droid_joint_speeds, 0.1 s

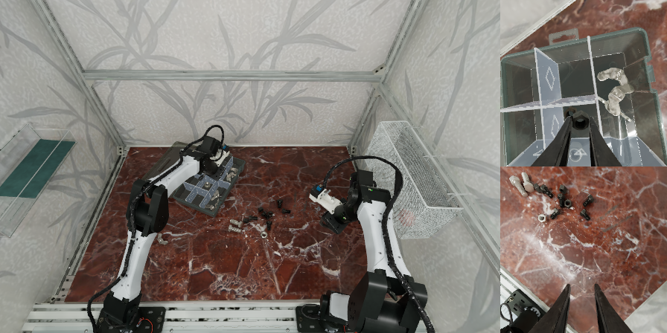R joints -14 75 65 -68 -19 -55, 258 -310 154, 27 27 -93, 69 -72 -1, 31. L joints -23 140 120 -40 -2 12, 550 81 45, 47 -17 -87, -53 -84 -12, 22. Camera -118 -62 888, 64 0 -77, 0 -100 0

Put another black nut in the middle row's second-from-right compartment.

[0.00, 0.00, 0.00, 0.00, 0.00, 0.00, 0.67, 0.00, -0.01, -0.02, 0.03, 0.01, -0.03, 0.60]
